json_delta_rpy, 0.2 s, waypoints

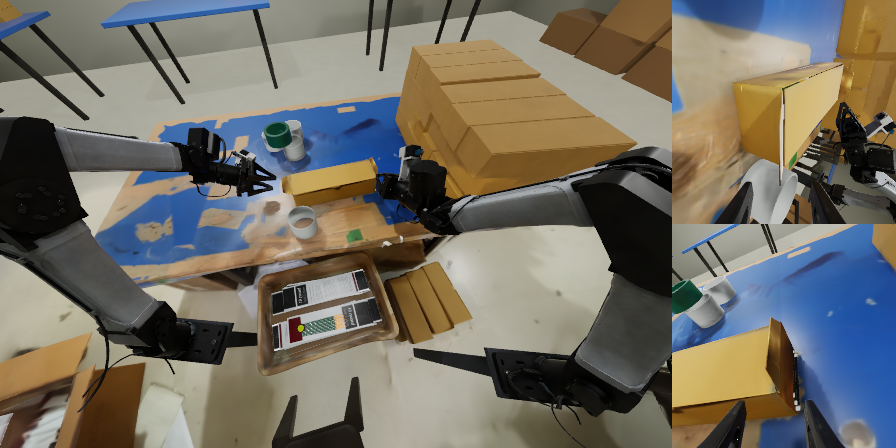R 475 -81 93, 84 42 -34, 29 -89 -36, 43. L 429 274 102, 28 -81 -52, 16 -49 86, 43. Camera 31 17 528, 52 8 -85, 8 -100 -4

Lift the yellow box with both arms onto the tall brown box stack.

{"right": {"position": {"x": 28.0, "y": 9.1, "z": -13.5}, "rotation": {"roll": -0.3, "pitch": 0.2, "yaw": 0.1}}, "left": {"position": {"x": 13.3, "y": -21.8, "z": -11.0}, "rotation": {"roll": 2.3, "pitch": 0.1, "yaw": 0.4}, "grip": 0.44}}
